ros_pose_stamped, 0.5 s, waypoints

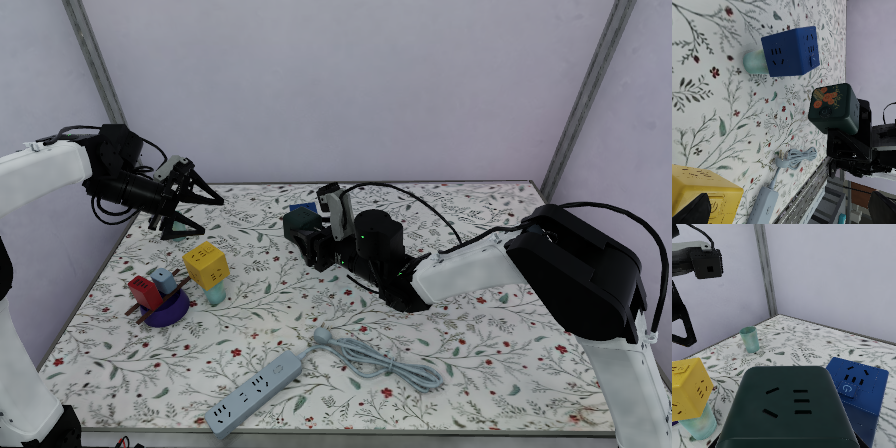R 390 79 162, 66 75 -8, 73 -67 -13, 58. L 386 262 198, 18 -81 -56, -7 -58 81, 93. Camera -162 1 650, 76 3 -65, 2 -100 -2
right_pose: {position: {x: 0.3902, y: 0.0793, z: 0.1621}, orientation: {x: -0.690, y: -0.257, z: -0.598, w: 0.318}}
right_gripper: {position: 0.0577}
left_pose: {position: {x: 0.3860, y: 0.2616, z: 0.1976}, orientation: {x: 0.884, y: 0.013, z: 0.096, w: 0.458}}
left_gripper: {position: 0.0926}

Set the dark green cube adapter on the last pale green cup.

right_pose: {position: {x: 0.4005, y: 0.0889, z: 0.2046}, orientation: {x: -0.647, y: -0.237, z: -0.641, w: 0.339}}
right_gripper: {position: 0.0416}
left_pose: {position: {x: 0.4027, y: 0.2210, z: 0.2232}, orientation: {x: 0.774, y: 0.039, z: 0.016, w: 0.632}}
left_gripper: {position: 0.0938}
